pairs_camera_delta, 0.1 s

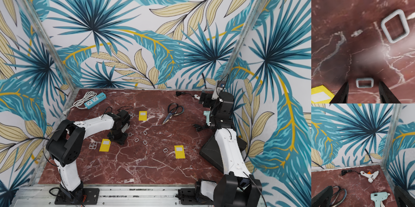R 295 -53 784, 13 -59 80, 99 13 -7, 92. L -221 237 921, -4 65 76, 91 34 -24, 45. Camera 882, 2 -63 -77

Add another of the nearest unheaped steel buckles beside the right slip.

R: position x=+0 y=+0 z=+0 | L: position x=+0 y=+3 z=+2 rotation rx=-0.6 ry=-0.2 rz=+0.2 grip=+1
